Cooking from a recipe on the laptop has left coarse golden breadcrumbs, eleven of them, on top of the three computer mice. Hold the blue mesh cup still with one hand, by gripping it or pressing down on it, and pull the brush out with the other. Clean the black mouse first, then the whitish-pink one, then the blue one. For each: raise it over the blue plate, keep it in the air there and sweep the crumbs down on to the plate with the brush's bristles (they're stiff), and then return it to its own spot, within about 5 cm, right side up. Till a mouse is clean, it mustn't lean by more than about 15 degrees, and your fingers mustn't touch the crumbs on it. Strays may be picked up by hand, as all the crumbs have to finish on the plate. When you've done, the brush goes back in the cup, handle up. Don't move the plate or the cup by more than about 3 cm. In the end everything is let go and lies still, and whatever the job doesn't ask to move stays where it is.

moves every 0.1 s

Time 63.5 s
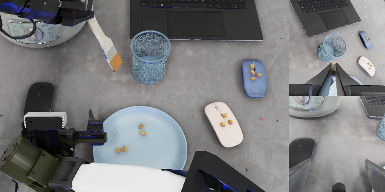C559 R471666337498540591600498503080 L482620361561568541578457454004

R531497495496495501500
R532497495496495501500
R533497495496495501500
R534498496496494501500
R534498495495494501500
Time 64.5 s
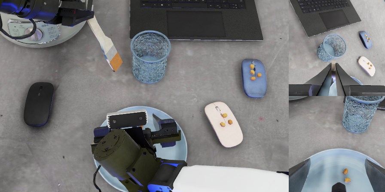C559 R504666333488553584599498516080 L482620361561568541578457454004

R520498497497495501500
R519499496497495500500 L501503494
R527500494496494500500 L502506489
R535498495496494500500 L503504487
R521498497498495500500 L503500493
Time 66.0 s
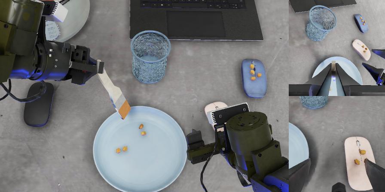C559 R544667330477566571595501531080 L488631338561568540578457454004

R521501497498495500500 L504505485
R515500497499495501500 L503503490
R511500497499495501500 L502502492
R505499497500496501500 L501500496
R504499497500496500500 L501500497
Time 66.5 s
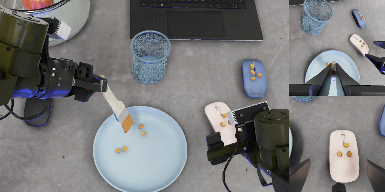C559 R552668329475569568594502533080 L489633333562568540578457454004

R504499498500497501500 L501500497
R505499498 L502500496
R504498498501497501500 L502500496
R504498498500497501500 L501500496502499499497
R505498499500497501500 L501500496
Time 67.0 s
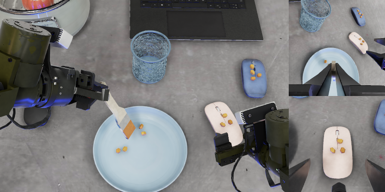C559 R555669329474570567594502534080 L490634330562567540577457454004

R502498499501497501500 L501498498
R498496500502497501500 L501498501
R496496500502497501500 L500498502
R497496500 L500498502
R497496500 L499498501
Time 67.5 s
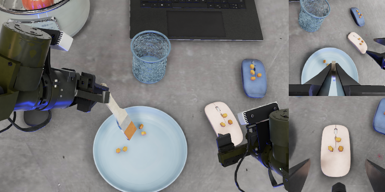C559 R556669329474570566594502535080 L490634330562567541577456454004

R497496500 L499498501
R498498500 L500498501
hold
hold
hold
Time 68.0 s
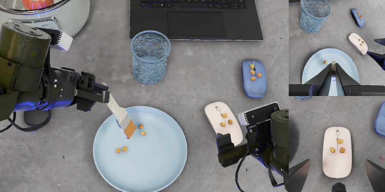C559 R555668329472569567593502537080 L490634330562567542578457454004

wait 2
R499507503
R497514507
R496520510
R495520512
R496516511
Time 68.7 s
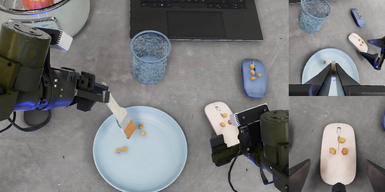C559 R554677332471570566593503538080 L490634330562567542578457454004

R498511509
R499507506
R499506504
R500504502500501500465
R501502501500501500465
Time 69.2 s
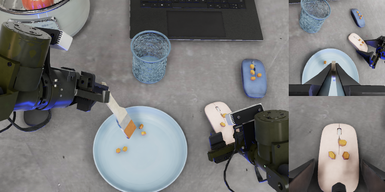C559 R553679334471569566593502538061 L490634330562567542578457454004

R501501500500501500478
R501501500499501500490
R501501500499501500490
R501501500499501500490
R500492499499500500490
R499483499499498500490
R491472495500493500490
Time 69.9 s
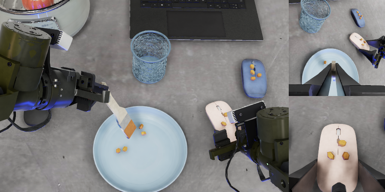C559 R553677334471570566593503537055 L490634330562567542578457454004

R483465492501489500490
R473477485500484500490
R468490480499481500490
R477497486499486500490
R476497487501487500490
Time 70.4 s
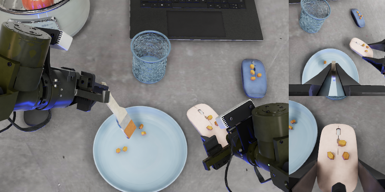C559 R542668327457570557582503557055 L490634330562567542578457454004

R470497485501485500490
R475497488501487500490
R475498487501486500490
R472497486501485501490
R474497487501487501490
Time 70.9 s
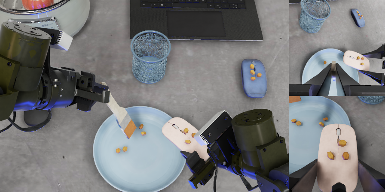C559 R530668319446570547568503573055 L490634330562567542578457454004

R479497490501489501490
R481497491502490501490
R481496492502490501490
R483495494502491501490
R486495495501493501490
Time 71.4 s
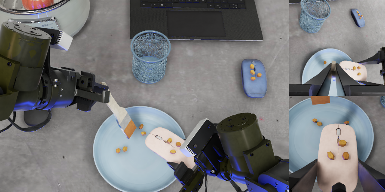C559 R524669315441570540558503581055 L490634330562567542578457454004

R491496498501496501490
R492497498501496501490
R492497497501495501490
R490496497501495502490
R490496497501495502490
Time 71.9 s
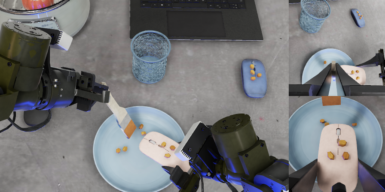C559 R521669313439571536553504585055 L490634330562567542578457454004

R489495497502495501490
R491494499502496501490
R495495501502498501490
R497496501
R497497501
R498497501
R498496501
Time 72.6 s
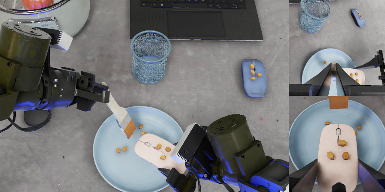C559 R519669312438570534551503586055 L490634330562567542578457454004

R498497501
R498498501
R499498501
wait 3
L511497496498500501497
L521494491497500502497
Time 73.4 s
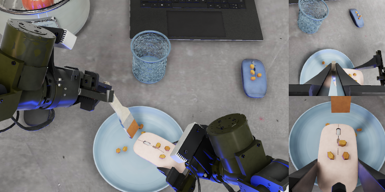C559 R518668313437569535550502587055 L493632329562567541577457453004

L529495487494500504497
L531498487492500505497
L525500489493500504497
L525503489492499505497
L529505489491499506497
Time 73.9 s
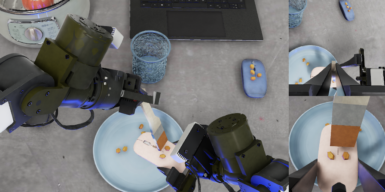C559 R518668313437569535550502586055 L508630324559574533579457456004

L522505491493500505497
L509513494495499504497
L503517498497499503497
L497513504
L491506509
